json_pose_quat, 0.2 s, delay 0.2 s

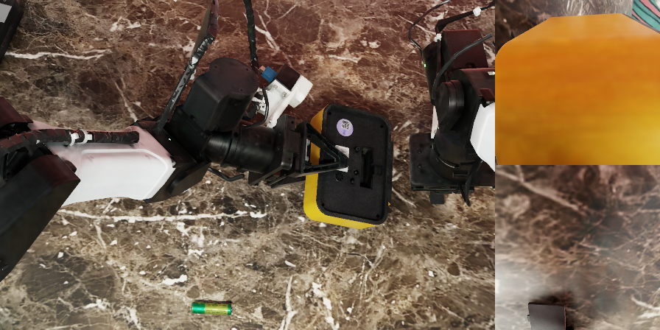R 395 -210 20, 1 -20 -98, 19 -96 20, 1. L 369 -56 46, 14 -92 -38, 6 -37 93, 40. Camera 124 -13 754, 30 8 -95, 25 -97 0
{"right": {"position": [0.395, -0.210, 0.020], "rotation": [0.101, 0.990, 0.095, -0.003], "gripper": 0.001}, "left": {"position": [0.369, -0.056, 0.046], "rotation": [0.557, 0.827, 0.064, 0.044], "gripper": 0.040}}

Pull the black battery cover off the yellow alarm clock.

{"right": {"position": [0.397, -0.213, 0.024], "rotation": [0.107, 0.990, 0.091, 0.003], "gripper": 0.000}, "left": {"position": [0.368, -0.055, 0.042], "rotation": [0.552, 0.830, 0.072, 0.038], "gripper": 0.024}}
